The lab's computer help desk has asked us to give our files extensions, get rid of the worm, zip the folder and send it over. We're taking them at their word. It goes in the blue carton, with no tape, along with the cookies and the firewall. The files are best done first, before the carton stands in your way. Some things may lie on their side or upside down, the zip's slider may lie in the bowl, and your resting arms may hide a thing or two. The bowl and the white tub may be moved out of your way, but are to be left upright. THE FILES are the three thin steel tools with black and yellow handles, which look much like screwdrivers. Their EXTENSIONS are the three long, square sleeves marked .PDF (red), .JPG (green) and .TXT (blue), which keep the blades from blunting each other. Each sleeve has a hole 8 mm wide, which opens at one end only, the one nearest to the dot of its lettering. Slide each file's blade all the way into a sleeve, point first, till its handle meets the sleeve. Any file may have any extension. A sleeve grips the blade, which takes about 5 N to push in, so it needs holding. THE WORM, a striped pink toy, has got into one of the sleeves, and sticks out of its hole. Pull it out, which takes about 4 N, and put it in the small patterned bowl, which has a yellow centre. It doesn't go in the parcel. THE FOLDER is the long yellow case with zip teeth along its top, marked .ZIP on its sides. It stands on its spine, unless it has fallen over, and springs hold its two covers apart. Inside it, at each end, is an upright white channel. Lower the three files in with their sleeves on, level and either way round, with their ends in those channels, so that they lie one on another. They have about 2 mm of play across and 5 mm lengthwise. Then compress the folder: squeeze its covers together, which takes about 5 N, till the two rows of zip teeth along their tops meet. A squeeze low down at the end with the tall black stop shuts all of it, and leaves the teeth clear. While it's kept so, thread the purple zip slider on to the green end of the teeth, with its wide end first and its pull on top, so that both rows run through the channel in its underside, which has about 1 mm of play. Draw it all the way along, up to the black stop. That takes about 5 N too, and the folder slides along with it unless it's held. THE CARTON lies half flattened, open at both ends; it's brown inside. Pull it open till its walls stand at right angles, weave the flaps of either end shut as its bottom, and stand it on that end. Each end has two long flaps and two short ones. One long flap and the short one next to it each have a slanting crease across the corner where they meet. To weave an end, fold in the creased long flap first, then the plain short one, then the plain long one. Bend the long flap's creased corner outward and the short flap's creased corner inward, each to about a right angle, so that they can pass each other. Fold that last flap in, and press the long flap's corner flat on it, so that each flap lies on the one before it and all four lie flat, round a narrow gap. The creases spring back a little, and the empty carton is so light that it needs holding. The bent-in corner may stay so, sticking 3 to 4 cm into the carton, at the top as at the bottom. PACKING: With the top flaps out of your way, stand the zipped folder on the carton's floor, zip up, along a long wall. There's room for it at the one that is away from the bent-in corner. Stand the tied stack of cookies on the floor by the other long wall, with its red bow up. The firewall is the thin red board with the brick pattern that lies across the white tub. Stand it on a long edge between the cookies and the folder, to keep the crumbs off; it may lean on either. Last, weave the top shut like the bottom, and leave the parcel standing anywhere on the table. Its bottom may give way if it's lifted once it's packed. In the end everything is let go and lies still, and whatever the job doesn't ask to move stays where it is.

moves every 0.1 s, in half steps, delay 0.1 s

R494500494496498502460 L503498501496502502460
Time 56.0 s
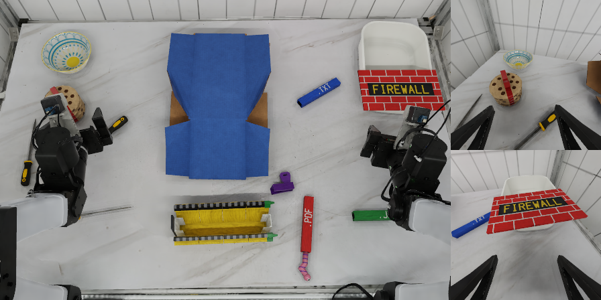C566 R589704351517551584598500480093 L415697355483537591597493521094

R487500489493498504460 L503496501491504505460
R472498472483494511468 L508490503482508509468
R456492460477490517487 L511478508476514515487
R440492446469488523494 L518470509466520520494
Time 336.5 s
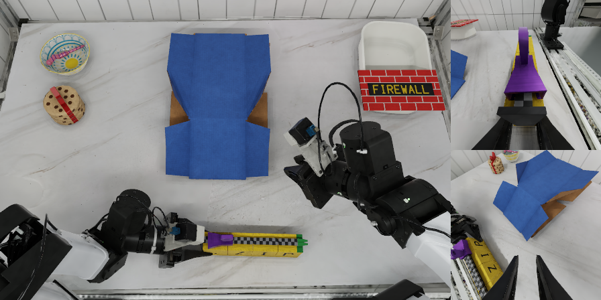C566 R528679317448571548570503571029 L489712293591540498498501400035

R496486500
R496486500
R496486500
R496486500
R496486500
R496490502
R496492502
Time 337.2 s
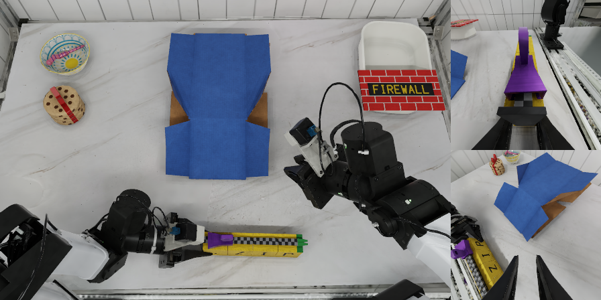C566 R527678317448570548570503572029 L489712293591540498498501400035

R497494504
R497494504
R497494504
R497494504
R497494504
R497494504
R497494504
R499494503
R499496503
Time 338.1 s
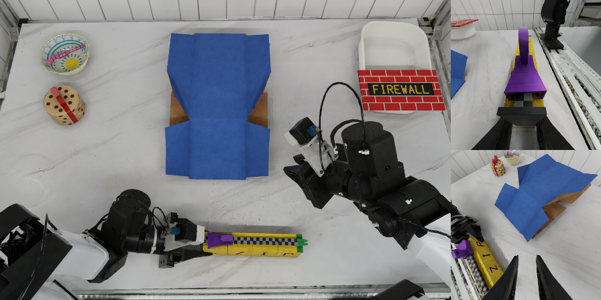C566 R527678317447570548569503572029 L489712293591540498498501400035

hold
hold
hold
R500500500
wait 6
R492498493500496500500 L500492509500496496490
R482494487501490502500 L501484515498492492490
R476492485502488504500 L503476523499490489490
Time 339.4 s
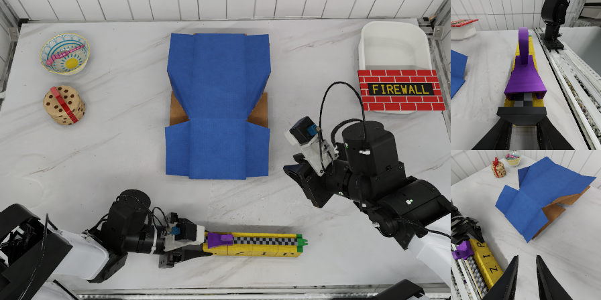C566 R527677317447569548569503572029 L489712293591540498498501400035

R469488480502484504500 L505468531500488487490
R520484508499510498500 L539468518502490487490
R572482534494536492500 L572468507504492486490
R614484553489558488500 L596468501507494487490
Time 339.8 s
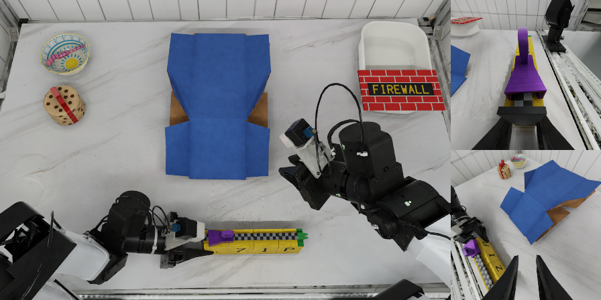C566 R526675317445568548568503573029 L491712293592540501502498400035

R636494557484570483500 L603468498505494488490
R636506552479570482500 L585470503502494487490
R636512548476572481500 L571470506502494487490
R619518541475564484500 L547480511503496492490
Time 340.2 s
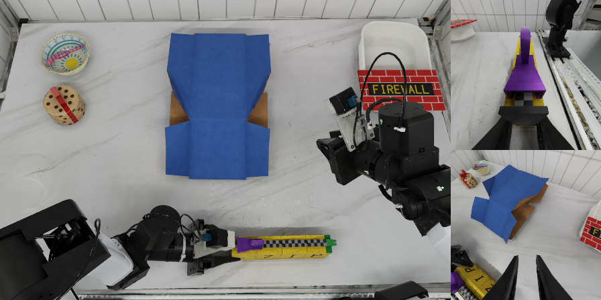C566 R544669329467571562588500547029 L504713290592540502503499400035

R602518530477554487500 L535488511502496495490
R575518517481540490500 L523494510501498497490
R556518507485530492500 L517498511502500499490
R533518498487520493500 L515500510
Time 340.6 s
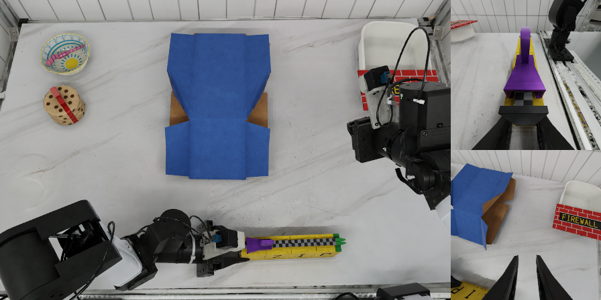C566 R556669336484576563597498526029 L508713290592540504504500400035

R522518495488514495500 L512498510
R515516494491510496500 L509498509
R513516495491508496500 L509498509
R511516494492506497500 L509498509
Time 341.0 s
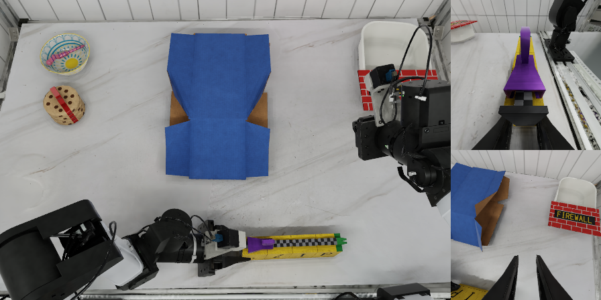C566 R559669336489577563598497520029 L508713290592540504504500400035

R511516494492506497500 L509498509
R511516494492506497500 L509498509
R511516494492506497500 L509498509
R511516494492506497500 L509498509
R511516494492506497500 L509500509
R509516495492504497500 L509498509
R507512496494504497500 L509498509
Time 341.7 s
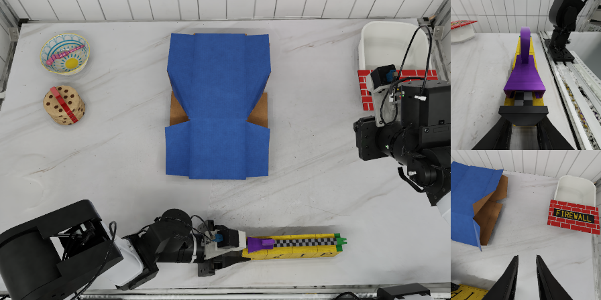C566 R560670336490578562598497519029 L508713290592540504504500400035

R504506498 L509498509
L509498509
L509498509
L509498509
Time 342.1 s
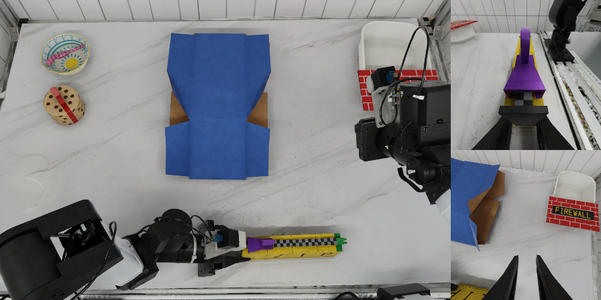C566 R561671336492579560598496517029 L508713290592539504504500400035

L509498509
L509498509500500500524
L509498509500500500524
L509498509500500500521
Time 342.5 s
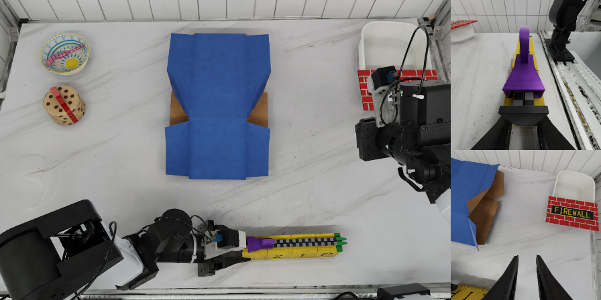C566 R561671336493580560598496517029 L508713290592540504504500400036

L516474509506504490500
L518468509507504487500
L518468509507504487500
L517468507507504487500
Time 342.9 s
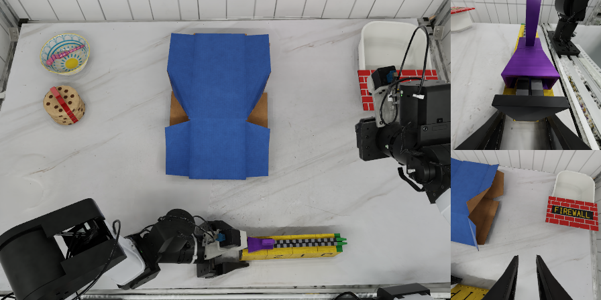C566 R561671336493580560598496517029 L507717290589545505507498400058

L517468507507504487500
L517468507507504487500
L517468507507504487500
L517468507507504487500
L514468506507504487500
L512472505507504487500
